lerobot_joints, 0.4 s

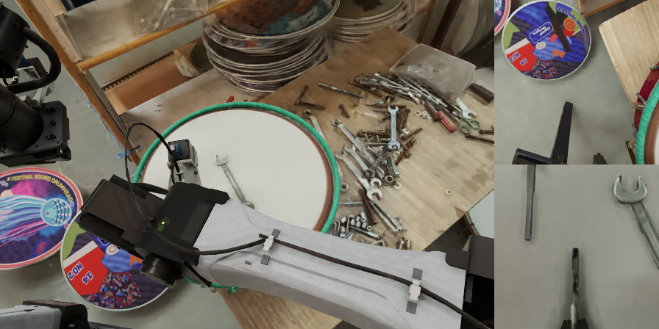R joints 76 118 107 -58 33 54, 205 125 164, 59 15 -79, 26 -96 1, 5. L joints 2 75 87 -89 -4 -17, 234 332 251, 22 9 -97, 33 -94 -1, 20. Camera -8 -26 655, 53 15 -84, 15 -98 -8
{"right_j1.pos": 75.6, "right_j2.pos": 118.3, "right_j3.pos": 106.6, "right_j4.pos": -57.9, "right_j5.pos": 32.5, "right_j6.pos": 54.0, "right_grip.pos": 6, "left_j1.pos": 2.3, "left_j2.pos": 75.1, "left_j3.pos": 86.9, "left_j4.pos": -88.9, "left_j5.pos": -4.5, "left_j6.pos": -16.7, "left_grip.pos": 22}

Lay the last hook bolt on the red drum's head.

{"right_j1.pos": 75.6, "right_j2.pos": 115.5, "right_j3.pos": 105.6, "right_j4.pos": -57.3, "right_j5.pos": 32.8, "right_j6.pos": 54.1, "right_grip.pos": 26, "left_j1.pos": 2.3, "left_j2.pos": 75.1, "left_j3.pos": 86.9, "left_j4.pos": -88.9, "left_j5.pos": -4.5, "left_j6.pos": -16.7, "left_grip.pos": 22}
